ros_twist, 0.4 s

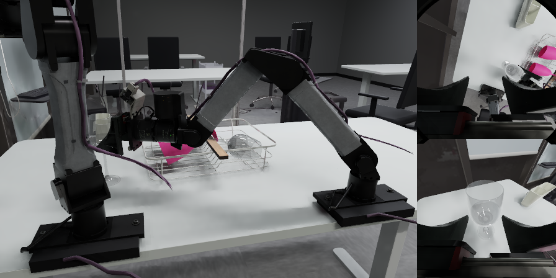R 248 287 123, 42 91 -3, 91 -42 0, 87. L 243 456 326, 47 19 -86, 36 -93 -1, 87. Camera -539 190 401, 92 -21 -34, -22 -98 0

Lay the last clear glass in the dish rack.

right_twist: {linear: {x: 0.009, y: 0.024, z: -0.011}, angular: {x: 0.01, y: 0.00, z: 0.00}}
right_gripper: {position: 0.087}
left_twist: {linear: {x: 0.000, y: 0.000, z: 0.000}, angular: {x: 0.00, y: 0.00, z: 0.00}}
left_gripper: {position: 0.087}
